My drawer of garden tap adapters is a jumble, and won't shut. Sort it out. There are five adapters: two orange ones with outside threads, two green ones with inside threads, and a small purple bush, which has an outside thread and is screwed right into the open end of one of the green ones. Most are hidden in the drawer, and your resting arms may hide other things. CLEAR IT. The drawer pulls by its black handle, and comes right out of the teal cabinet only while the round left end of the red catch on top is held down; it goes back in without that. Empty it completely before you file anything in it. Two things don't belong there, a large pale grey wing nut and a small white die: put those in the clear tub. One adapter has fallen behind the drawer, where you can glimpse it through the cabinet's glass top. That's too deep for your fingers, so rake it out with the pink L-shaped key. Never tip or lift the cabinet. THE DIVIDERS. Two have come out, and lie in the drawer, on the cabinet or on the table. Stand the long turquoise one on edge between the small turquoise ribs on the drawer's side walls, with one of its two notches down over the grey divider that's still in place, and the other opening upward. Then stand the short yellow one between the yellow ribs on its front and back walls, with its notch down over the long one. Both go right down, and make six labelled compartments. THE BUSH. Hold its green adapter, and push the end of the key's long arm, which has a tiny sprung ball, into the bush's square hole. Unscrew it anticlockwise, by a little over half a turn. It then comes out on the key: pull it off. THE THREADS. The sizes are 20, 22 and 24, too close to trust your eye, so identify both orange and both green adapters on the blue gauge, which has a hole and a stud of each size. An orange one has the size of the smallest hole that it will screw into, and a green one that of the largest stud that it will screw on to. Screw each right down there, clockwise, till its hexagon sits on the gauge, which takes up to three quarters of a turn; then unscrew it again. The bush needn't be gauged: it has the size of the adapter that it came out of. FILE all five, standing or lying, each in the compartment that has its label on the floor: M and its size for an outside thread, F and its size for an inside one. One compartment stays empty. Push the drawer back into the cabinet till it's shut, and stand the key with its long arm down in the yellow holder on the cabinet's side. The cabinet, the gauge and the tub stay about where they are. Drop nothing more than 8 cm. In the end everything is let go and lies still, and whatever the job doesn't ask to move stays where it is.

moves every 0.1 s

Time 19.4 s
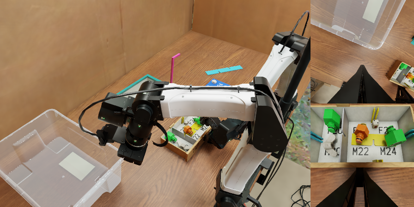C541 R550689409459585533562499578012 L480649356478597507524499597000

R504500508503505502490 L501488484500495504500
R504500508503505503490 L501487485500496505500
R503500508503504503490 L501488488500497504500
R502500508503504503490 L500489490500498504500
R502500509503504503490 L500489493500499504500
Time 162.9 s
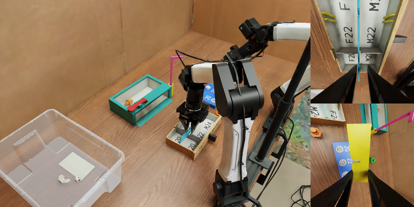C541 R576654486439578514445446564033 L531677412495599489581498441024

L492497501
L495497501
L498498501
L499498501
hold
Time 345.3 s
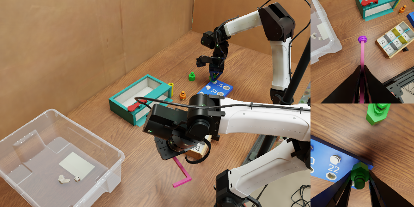C541 R574683506499600500520501598033 L506646366479586546591499542008

R503501496
R504501496
R504501496
R504501496
R503501497
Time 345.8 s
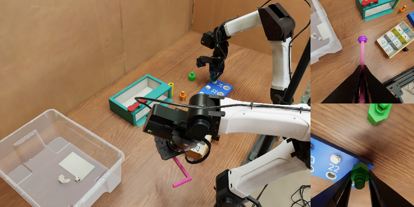C541 R574683506500600499519501598033 L506646366479586546591499542008

R503501497
R502501497
R502501497
R502501497
R502501497
R502501498
hold
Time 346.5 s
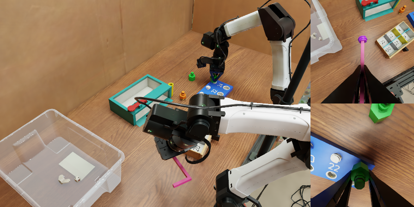C541 R575684505500600498518502598033 L506646366479586546591499542008

hold
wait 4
R497479494500502500490
R494459489
R486459482502505501490
R473469480506506504490
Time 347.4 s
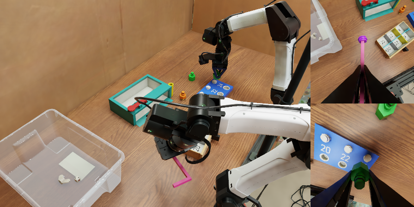C541 R577676500503600496519504598033 L506646366479586546591499542008

R474482470504507503490
R476491466501508501490
R478497463500509500490
R477500464500510499490
R478501463500510500490
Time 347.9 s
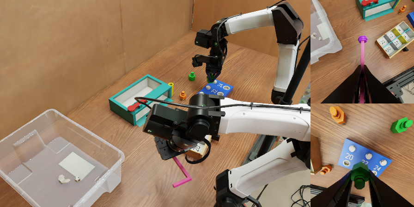C541 R565671485501600499523501597033 L506646366479586546591499542008

R478501463500511500490
R479501463500511500490
R478501463500511500490
R479502462500511500490
R479502462500511500490
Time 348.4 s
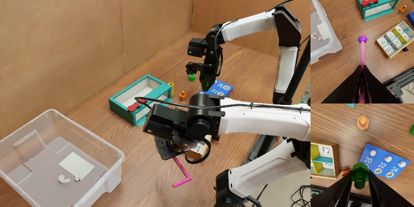C541 R556671469501600499530501596033 L506646366479586546591499542008

R478503462500511500490
R477503462500511500490
R475503463500510500490
R474504465500510500490
R475505469500510500490
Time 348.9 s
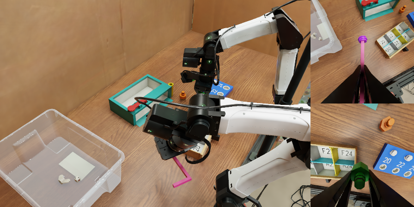C541 R550671454500600499535501594033 L506646366479586546591499542008

R478506474500509500490
R480506478500508500490
R484505485500507500490
R485508489500506500490
R486510491500505500490
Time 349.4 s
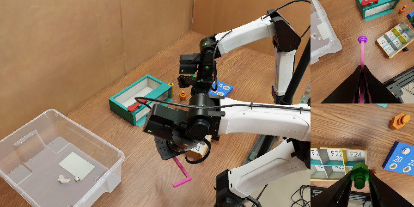C541 R546672446501600499542500591033 L506646366479586546591499542008

R487512491500503499490
R486511492
R485511493
R485510493500502502490
R485510492
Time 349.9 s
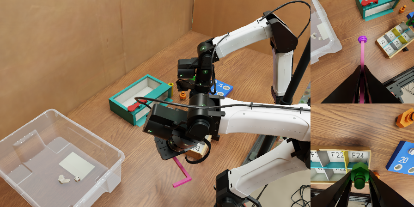C541 R545674443502600499543500590033 L506646366479586546591499542008

R488510493
R491510495
R492509497
R492508497
R492508497
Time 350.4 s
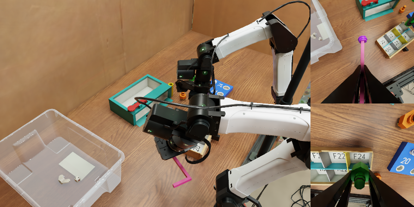C541 R544675443501600499543500590033 L506646366479586546591499542008

R492508497
R493505498
R493500498
R494498499
R497499500
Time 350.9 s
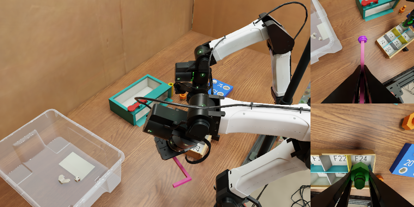C541 R542677442501600499544500590033 L506646366479586546591499542008

hold
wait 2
R501508499
R503516498
R508523498
R515527497500500495490
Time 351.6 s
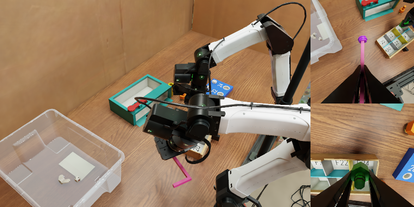C541 R539679442497600499544502590033 L506646366479586546591499542008

R516524498500500495490
R514520498500500496490
R514518499500500496490
R514517499500500495490
R514516499500500495490
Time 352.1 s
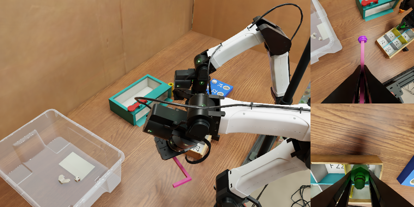C541 R541686441498600499544502590033 L506646366479586546591499542008

R513516499500500496490
R512516499500500497490
R512515499500500496490
R513512499500500496490
R512509499500500496490
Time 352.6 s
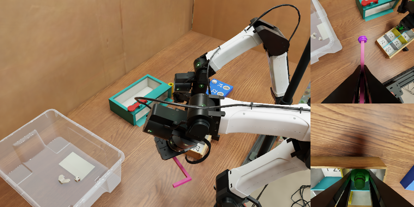C541 R541689441498600499544502590033 L506646366479586546591499542008

R512507499500500496490
R512507499500500496490
R512507499500500497490
R511507500500500497490
R509505500
R506502500
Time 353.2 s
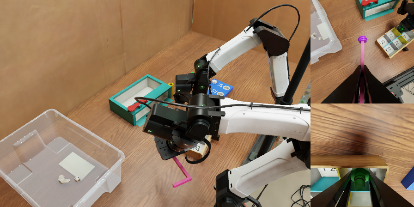C541 R542690441500600499544501590033 L506646366479586546591499542008

R506502500
R506502500500500498514
R506503500500500498513
R505502500500500498511
R503501500
hold
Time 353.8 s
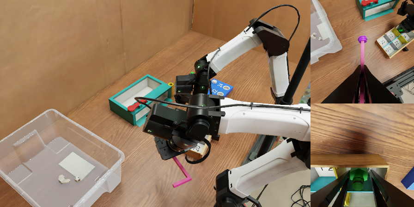C541 R543690441501600499544500590044 L506646366479586546591499542008

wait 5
R496485500
R493470500
R486460500
R481453500499499509500
R484449500497497512500
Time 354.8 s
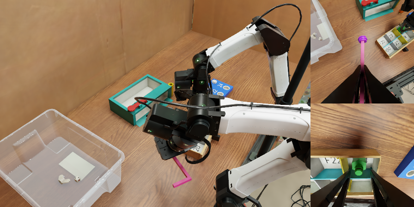C541 R545683441506600499544498590044 L506646366479586546591499542008

R489457500494493517500
R491467499491489522500
R496477499489486522500
R501483500488485519500
R499483499487483519500
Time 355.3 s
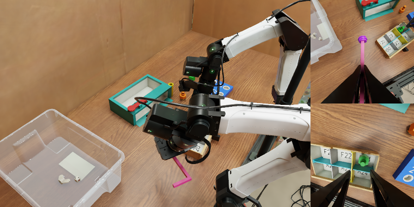C541 R543675441483598488532516593044 L506646366479586546591499542008

R498481497487482520500
R497480495487482522500 L503505510502507503494
R496480494488482523500 L507510520504514506494
R497479494488482523500 L510514527506520508494
R497479494489483524500 L511513531507524508494
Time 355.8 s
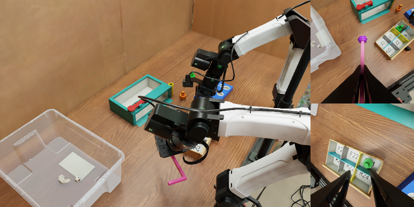C541 R543672441463588471509535593044 L506648371479583552595505531008

R496478494490484525500 L511511532507525508494
R497477493491484526500 L511511533507526508494
R497477492492485527500 L511511533507526507494
R498477492492487528500 L511510533507526507494
R499477492493488527500 L512509533507526507494
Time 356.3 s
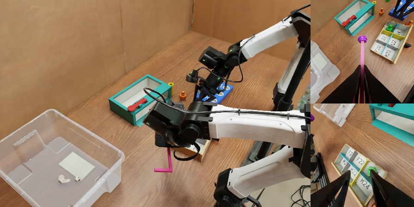C541 R541668439443570457483541589044 L507652384486576564599516502008

R500478493493488527500 L512508533508526508494
R500478493493488527500 L512508532507527507494
R501478493493488526500 L513508532507527507494
R502478493493488526500 L512508533507527508494
R503479493494488526500 L512506533508527509494
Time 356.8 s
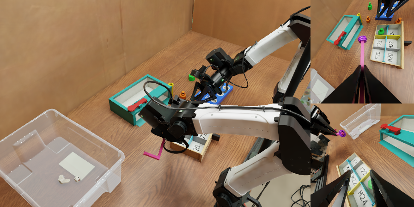C541 R539662438427544447459535584044 L509655398500569572592528473008

R504483493493489524500 L513508532508527509494
R506488492492489521500 L512507532509527509494
R507490493491489519500 L512505532509527510494
R507490494490489517500 L512503534509527510494
R508495495491491508500 L511497534510524510494
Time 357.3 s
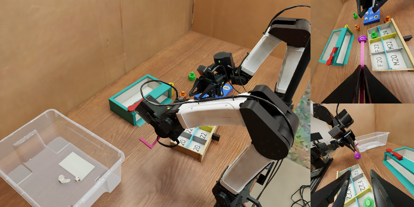C541 R537656437424514437439517577044 L513660410517565574576539448008

R509501497491494499500 L511494531509520509494
R507499499495497498500 L510494526508517508494
R504497502497498500500 L508494521507513506494
R503498503 L508493517505509504494
R502498503 L508492515504506503494
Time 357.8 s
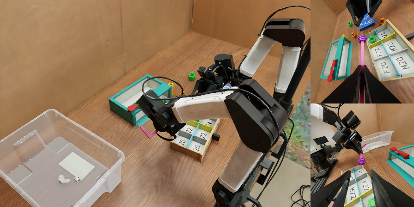C541 R539656436426511433437523574044 L516661417525562574563548439008

R502498502 L508491514504504502494
L507491513503503501494
L507493512
L507493511
L505493510
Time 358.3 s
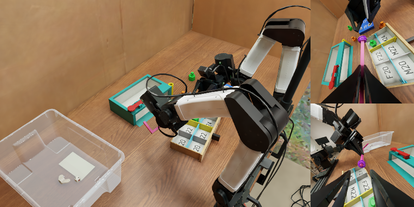C541 R539656436427511433436523573044 L519660420527561575560550438008

L503494507
L501495505
L500495505
L500494505
L500495504
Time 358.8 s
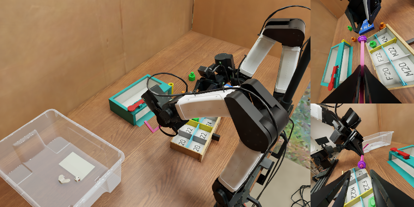C541 R539656436427510433436523573044 L520660421527561575561549438008

L500495504
L499495503
L499495502
L499496501
L499497501
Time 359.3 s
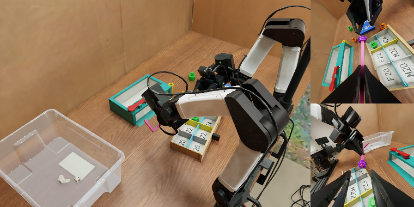C541 R539656436427510433436523573044 L520659422527560575561550438008

L500498500
hold
hold
hold
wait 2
L505500504
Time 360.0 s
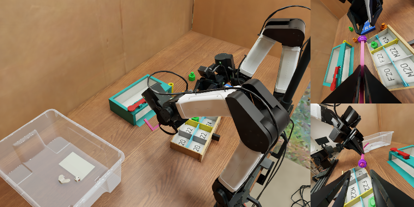C541 R539656436427510433436523573044 L520658422527560575560550438008

L509499508
L511499509
L510501507
L508503505
L506504502
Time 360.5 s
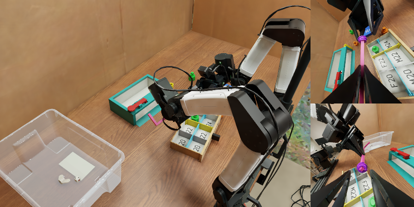C541 R539656436427510433436523573044 L524656426527559576559552438008

L505505501
L506505501
L507505502
L508505502
L505506500
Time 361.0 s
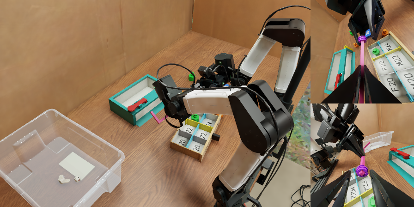C541 R539656436427510433436523573044 L526656428527559576559552438008

L503507498
L501507497
L502507497
L502507497
L502507497
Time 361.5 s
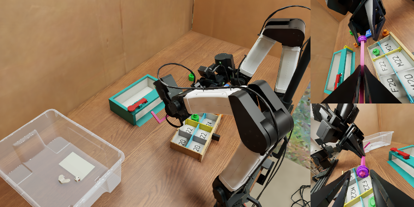C541 R539656436427510433436523573044 L526656429526559576560552439008

L502507496
L502507496
L502505497
L501502499
hold
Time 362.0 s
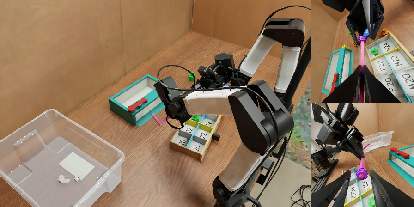C541 R539656436427511433436523573044 L526657428527560575561550438008

hold
hold
R500500500500500500468
R500500500500500500468
R500500500500500500485
R501500498500499500490
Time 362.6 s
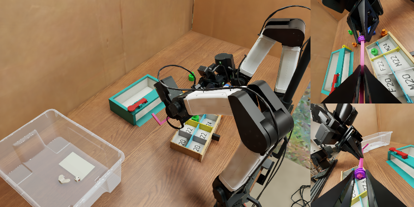C541 R539656437426511434437523574023 L527657428527560575560550438008

R501500498500499500490
R501500498500499500490
R501500498
R501500498
R501500498
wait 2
L495501497
L491501495
L489502494
L486501493
L489501496
L490500497
